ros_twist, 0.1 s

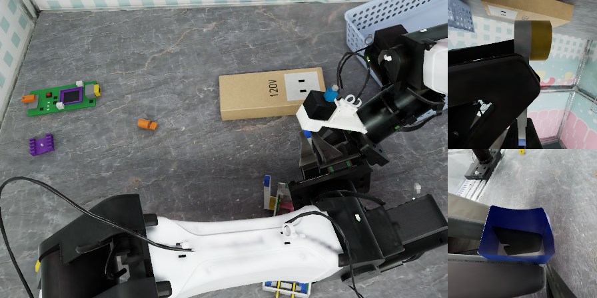R 290 -68 123, -33 73 -60, 94 26 -20, 47. L 292 -51 189, 95 27 -15, -29 95 -12, 8. Camera -1 5 713, 47 11 -88, 6 -99 -9

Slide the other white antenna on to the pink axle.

right_twist: {linear: {x: 0.004, y: 0.001, z: 0.009}, angular: {x: -0.01, y: -0.05, z: 0.00}}
right_gripper: {position: 0.048}
left_twist: {linear: {x: 0.000, y: 0.000, z: 0.000}, angular: {x: 0.00, y: 0.00, z: 0.00}}
left_gripper: {position: 0.000}
